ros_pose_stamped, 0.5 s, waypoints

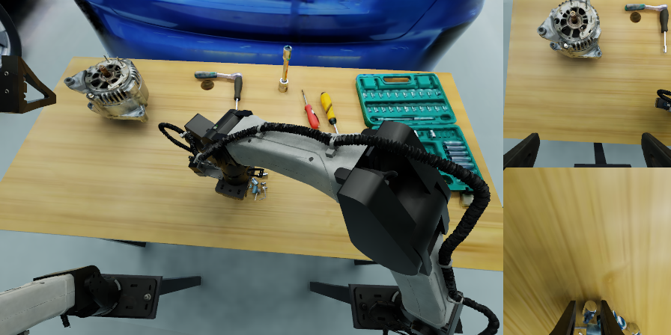R 251 45 17, -1 0 -100, 96 -27 -1, 24. L 279 357 316, 46 0 -89, -1 -100 -1, 94. Camera 57 -3 575, 41 3 -91, 4 -100 -2
right_pose: {position: {x: 0.2512, y: 0.0455, z: 0.0167}, orientation: {x: -0.798, y: -0.603, z: 0.004, w: 0.002}}
right_gripper: {position: 0.0242}
left_pose: {position: {x: 0.2789, y: 0.3566, z: 0.3156}, orientation: {x: -0.971, y: 0.005, z: -0.239, w: 0.003}}
left_gripper: {position: 0.0940}

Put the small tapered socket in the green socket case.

right_pose: {position: {x: 0.2499, y: 0.0435, z: 0.0142}, orientation: {x: -0.798, y: -0.603, z: 0.008, w: 0.001}}
right_gripper: {position: 0.0231}
